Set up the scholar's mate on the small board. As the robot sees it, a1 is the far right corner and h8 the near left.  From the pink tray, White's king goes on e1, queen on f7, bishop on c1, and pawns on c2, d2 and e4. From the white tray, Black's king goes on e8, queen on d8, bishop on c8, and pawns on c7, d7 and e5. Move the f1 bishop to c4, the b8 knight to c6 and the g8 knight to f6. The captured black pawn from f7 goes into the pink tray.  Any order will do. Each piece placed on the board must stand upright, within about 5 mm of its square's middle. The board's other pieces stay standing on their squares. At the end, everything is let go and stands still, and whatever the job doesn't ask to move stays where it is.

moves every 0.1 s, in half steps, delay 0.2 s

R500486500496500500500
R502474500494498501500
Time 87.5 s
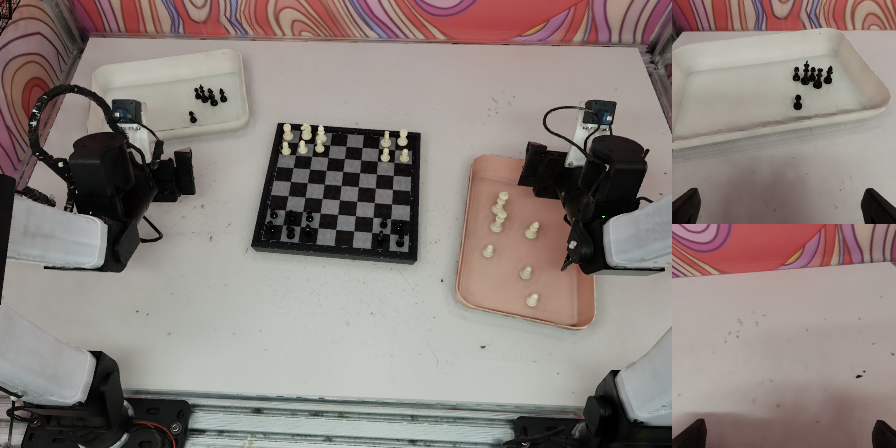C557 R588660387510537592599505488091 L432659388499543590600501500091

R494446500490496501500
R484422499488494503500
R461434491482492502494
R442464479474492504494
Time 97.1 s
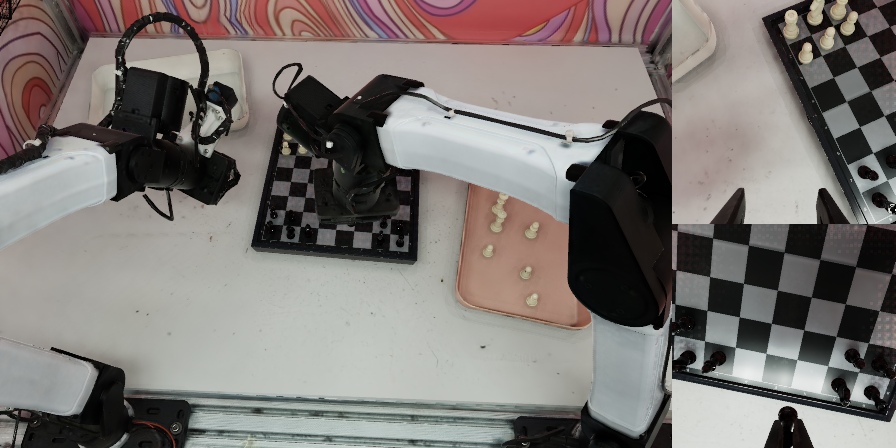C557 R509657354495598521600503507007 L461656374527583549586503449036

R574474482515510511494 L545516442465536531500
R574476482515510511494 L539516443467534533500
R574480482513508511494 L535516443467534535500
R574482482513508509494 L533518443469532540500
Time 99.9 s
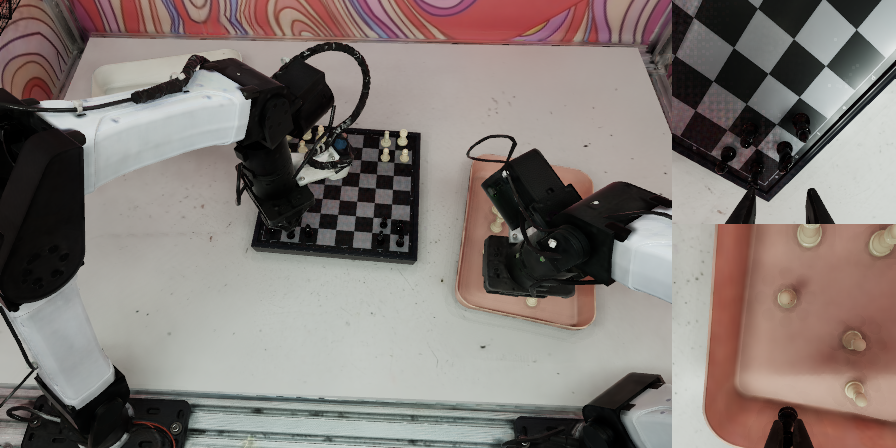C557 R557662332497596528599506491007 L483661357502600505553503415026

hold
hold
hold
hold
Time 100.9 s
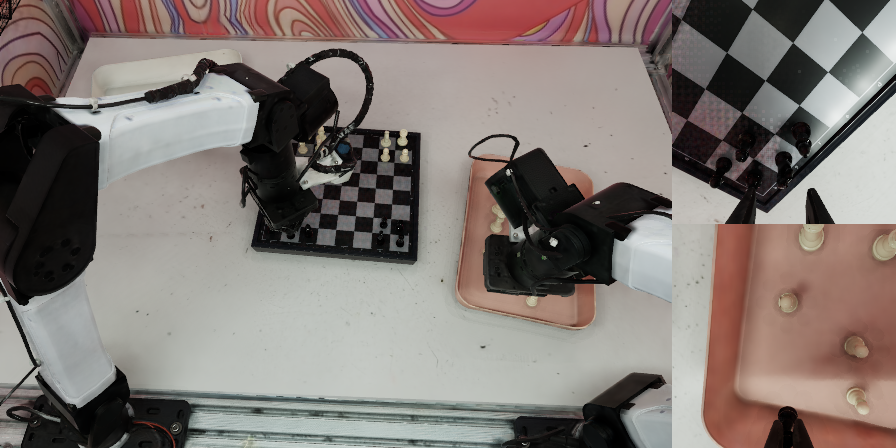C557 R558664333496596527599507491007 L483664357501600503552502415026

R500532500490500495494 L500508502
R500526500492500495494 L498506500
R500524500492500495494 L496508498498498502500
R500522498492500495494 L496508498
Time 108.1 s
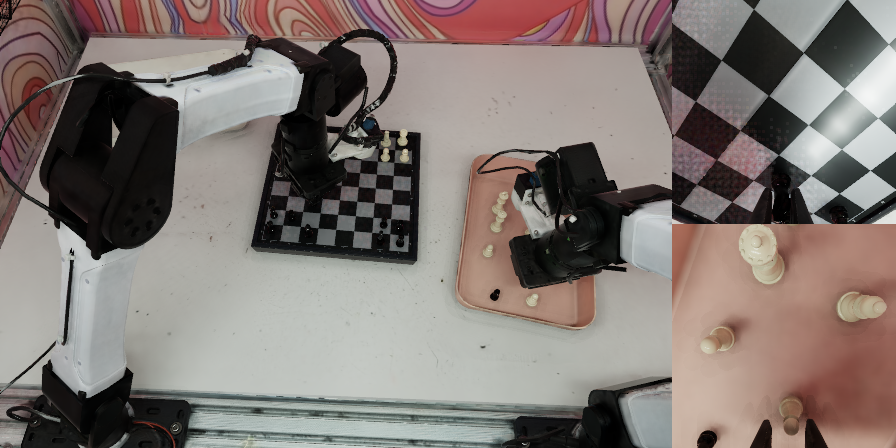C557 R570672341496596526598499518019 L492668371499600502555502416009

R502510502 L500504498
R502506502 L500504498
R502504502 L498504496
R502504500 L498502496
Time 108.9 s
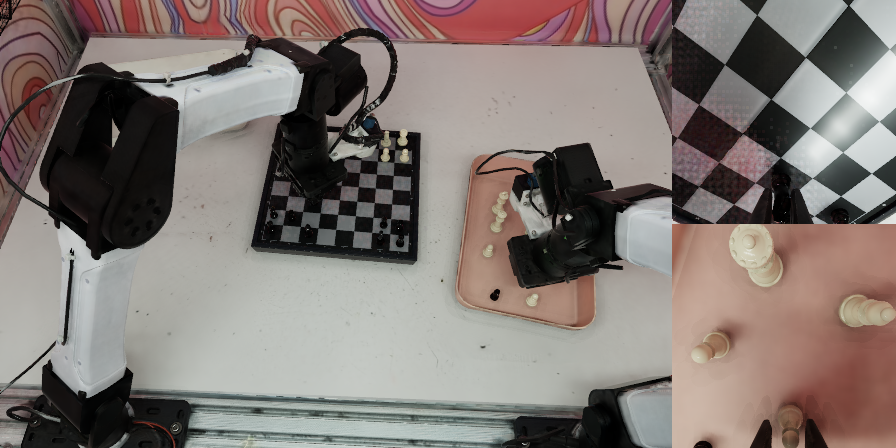C557 R570673341496597525598499517019 L492668372500600503555502416009

hold
hold
R500498502500500500487 L500500498500500502514
R500500500500500500487 L500500498500500502510
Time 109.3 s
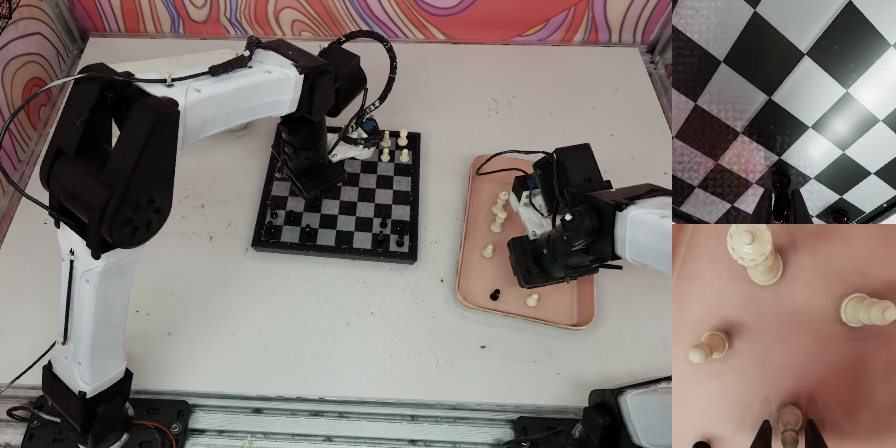C557 R570674341496597525598499518019 L492668371500600502555502416009

R500498502500500500495 L500500498500500502508
L500500498
R500490500502500500500 L500488498502500498500
R500480500506500500500 L500476498
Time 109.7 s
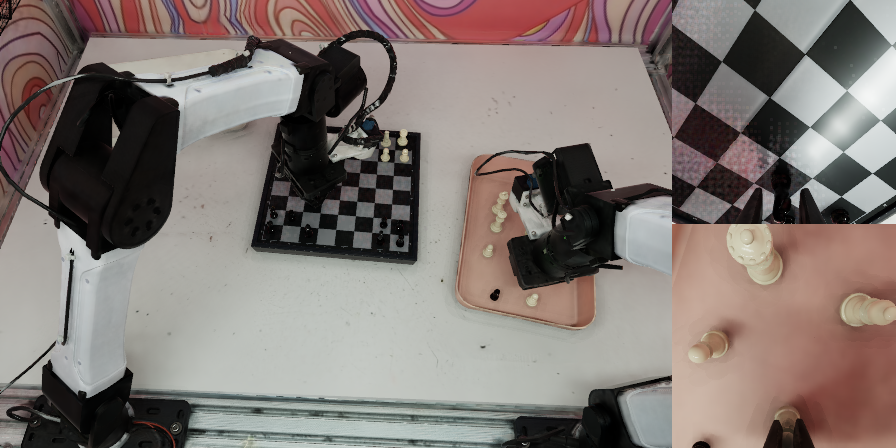C557 R570674341496597525598499518008 L492668371499600502555502416019

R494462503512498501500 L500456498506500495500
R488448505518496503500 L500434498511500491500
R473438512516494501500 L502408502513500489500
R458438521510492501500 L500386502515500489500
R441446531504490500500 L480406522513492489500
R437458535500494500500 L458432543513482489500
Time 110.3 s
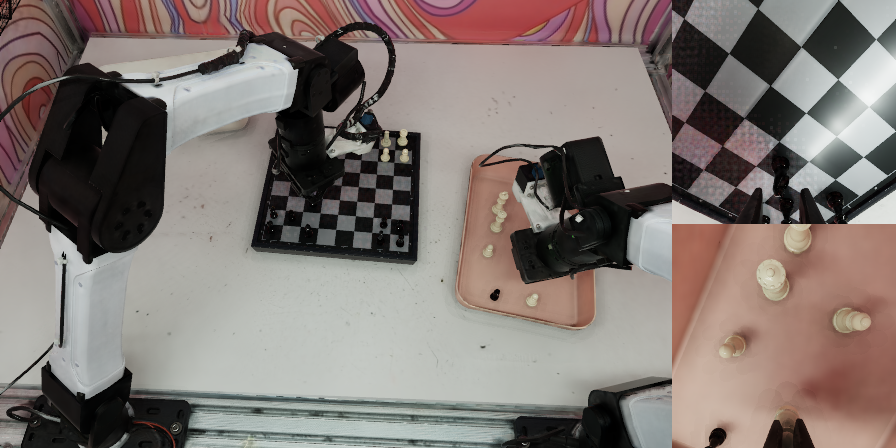C557 R568667343494594532598500520008 L492663371501600504555503416019

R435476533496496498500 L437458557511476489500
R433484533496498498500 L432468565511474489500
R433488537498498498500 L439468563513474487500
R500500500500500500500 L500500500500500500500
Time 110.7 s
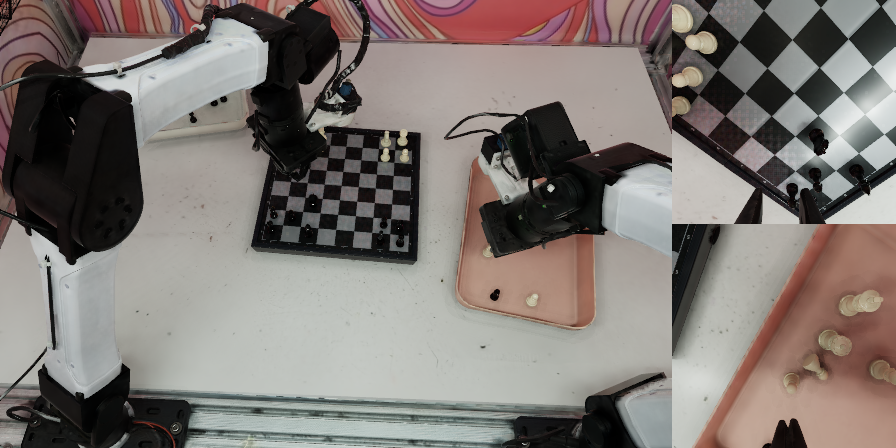C557 R556660350490594532596501528002 L484657377503600507563504422019

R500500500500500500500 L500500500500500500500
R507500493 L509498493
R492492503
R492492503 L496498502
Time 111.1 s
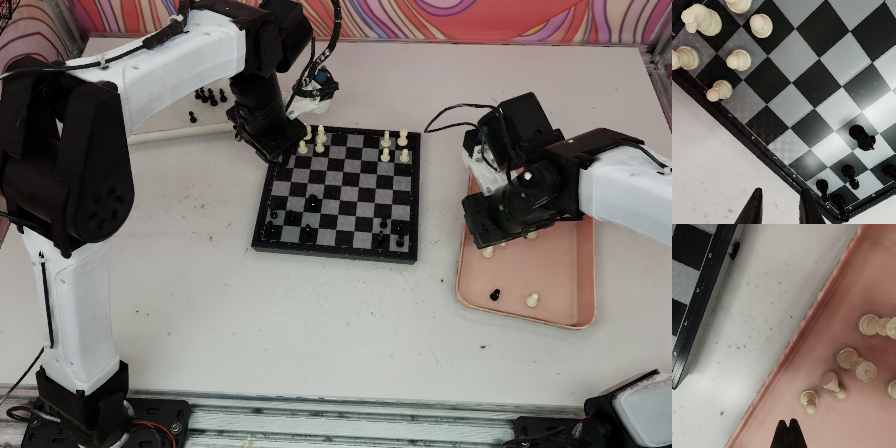C557 R553661352490595531596501529002 L480657380503600508567504426019

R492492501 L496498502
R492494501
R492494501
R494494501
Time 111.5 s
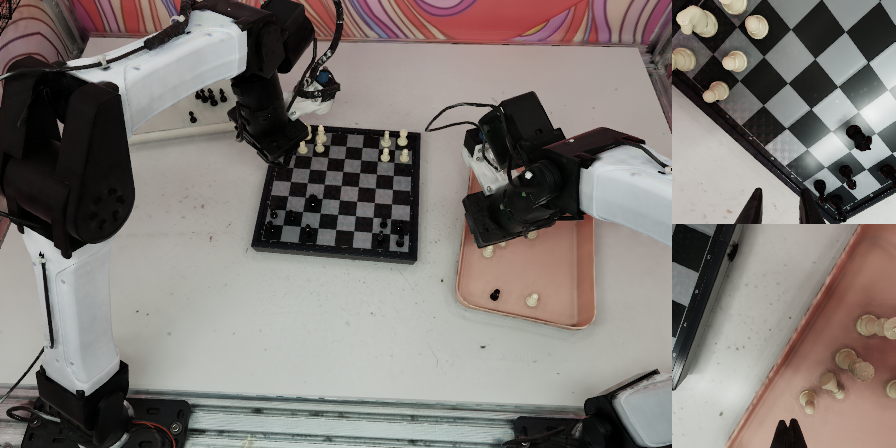C557 R553661352490595531596501529002 L480657380503600508567504426019

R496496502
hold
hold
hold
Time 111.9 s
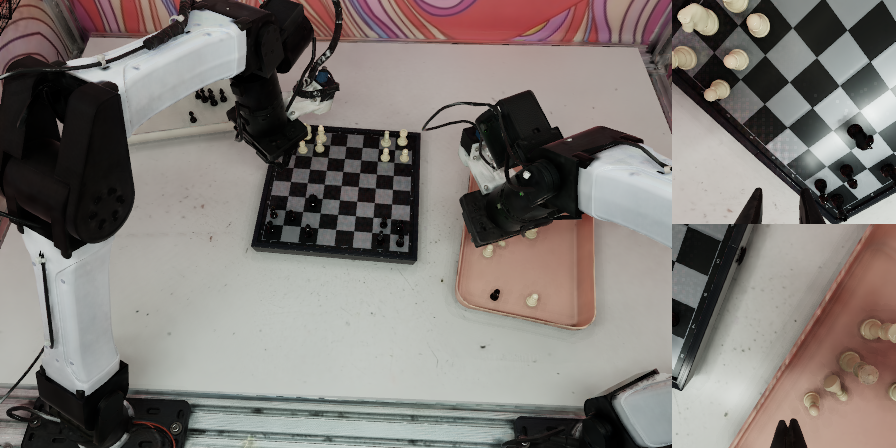C557 R552660352489594532595501530002 L479657380503600508567504426019

hold
R508500501502494500500 L493498509502496498500
R514500503506488499500 L485498517502492498500
R522500504510476499506 L467498533504486496500
R526500504516468499506 L456498547509482493500
R530498502518460501509 L451498558511478491500
R526496504522452502507 L453498564513476491500
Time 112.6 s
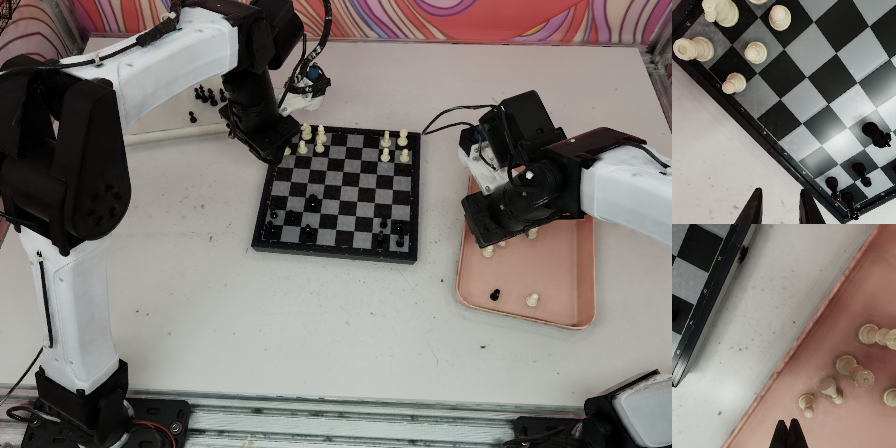C557 R553660353489594533593499536003 L475657383503600508570504429019

R522496506522448502510 L455498564513476491500
R520498506524446504506 L454498566513476489500
R516500505522444504508 L456496571515474489500
R516502503524442506505 L456494577517474489500
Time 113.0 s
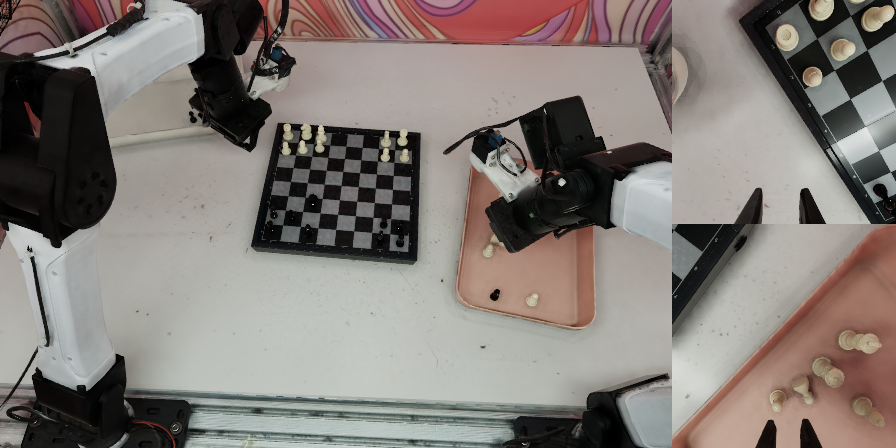C557 R559660353482591537585496552015 L465657390504599512579504439019

R512508503521442508500 L457490579519474490500
R508512501519440508500 L457492579519474490500
R500520498515446509500 L455492579519474490500
R494532496509452509500 L453494580519474490500
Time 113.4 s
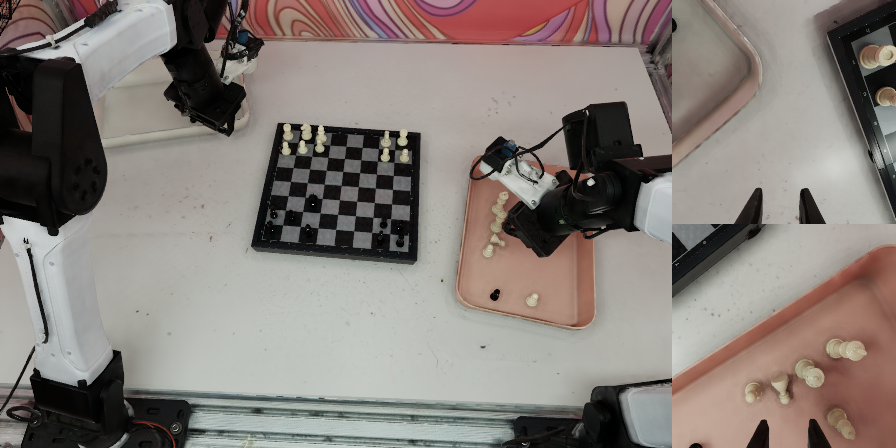C557 R564661354473588538571492570021 L456658399505598517587504451019

R491528493505466508500 L453498580519474492500
R489518491503478508500 L455500579519474492500
R491508493503488508500 L473498562515482493500
R493506491501494508500 L479500556515484493500
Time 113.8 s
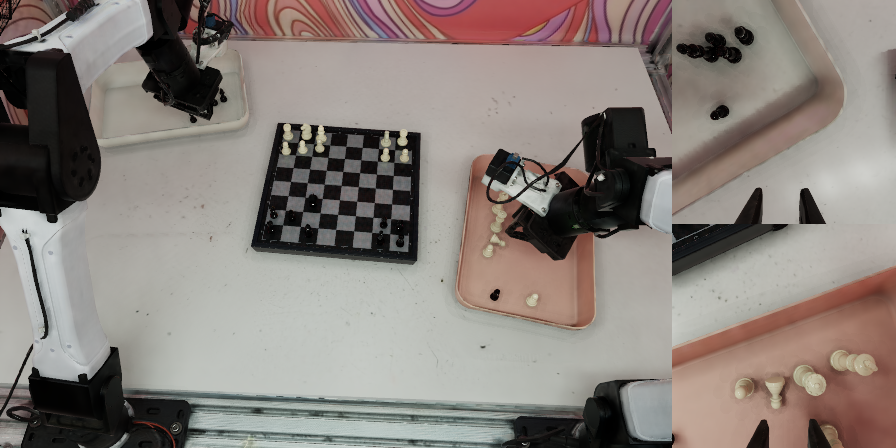C557 R565664355464586535557490582021 L446659408505597523593504464019

R495508490500496506500 L484500553513486493500
R497510490498496506500 L482502553512486495500
R497508492 L482502549512486495500
R498504496 L487504541510490497500
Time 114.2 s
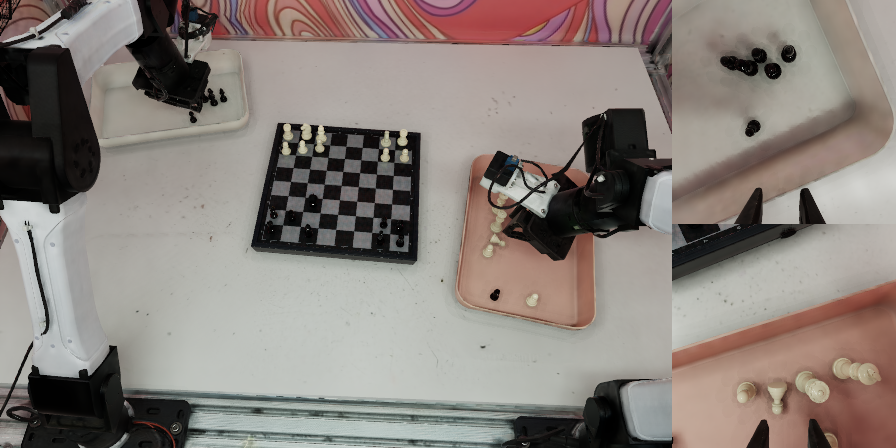C557 R564665355462585535554490584021 L441661413505597525596503472019

R498502496 L493504536510494497500
L497504536508496497500
L497506534508496497500
L497506532508496499500
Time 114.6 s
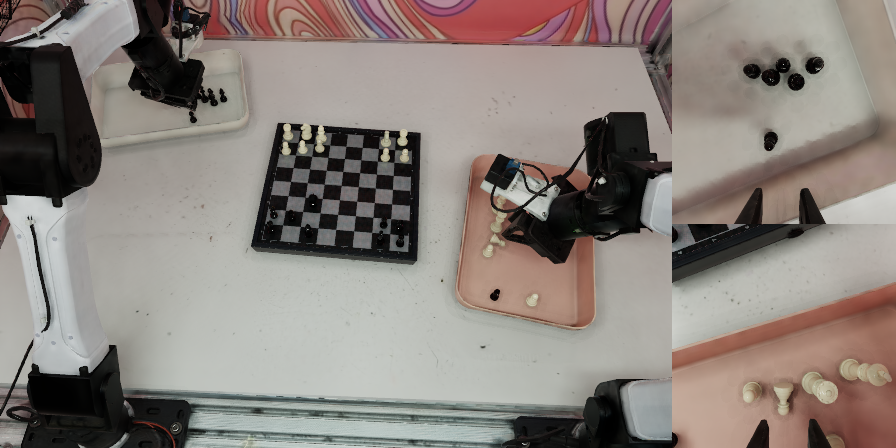C557 R564665354460585535553491584021 L439663416504597525597502476019

L496506530506496499500
L498500528508496499500
L500496526508496499500
L500492522508496499500
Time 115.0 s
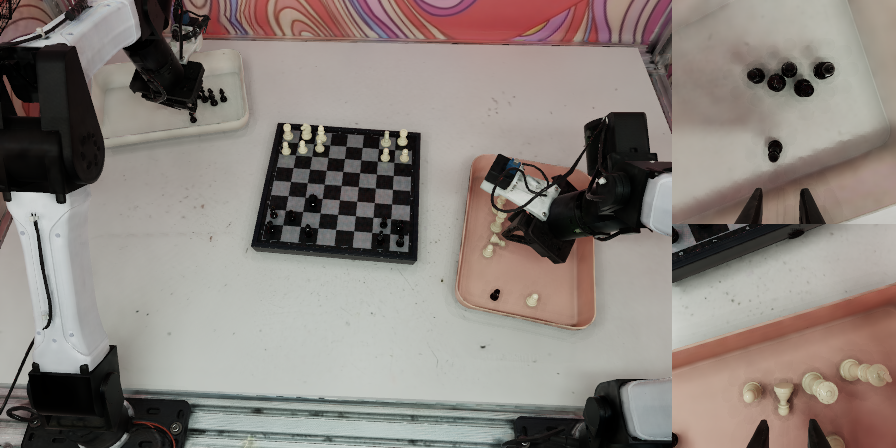C557 R564665354459585535553491584021 L438666417504597525597502477019

L500492522508498499500
L500492522508498499500
L500492522508498499500
L500494520508498499500
